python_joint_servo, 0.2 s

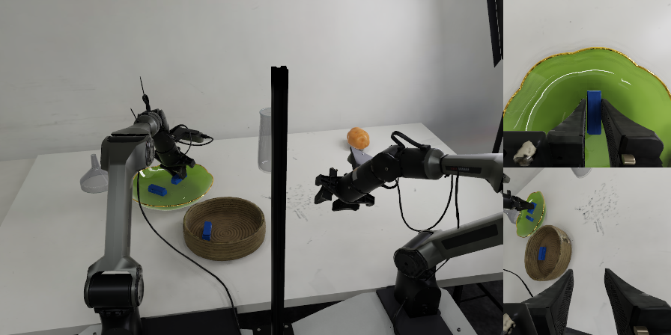R joints 33 48 -24 0 28 46, 197 -166 138, 56 37 -74, -5 -88 -48, 42. L joints -8 134 -115 -15 55 34, 541 178 49, 32 -23 -92, -57 -82 1, 18. Camera -665 126 747, 86 -12 -50, -15 -99 -2
right.servo_j([0.575, 0.845, -0.421, -0.008, 0.488, 0.802])
right.gripper.move(0.042)
left.servo_j([-0.141, 2.346, -1.999, -0.257, 0.962, 0.586])
left.gripper.move(0.018)

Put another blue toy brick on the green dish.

left.servo_j([-0.137, 2.367, -1.992, -0.280, 0.919, 0.614])
left.gripper.move(0.003)
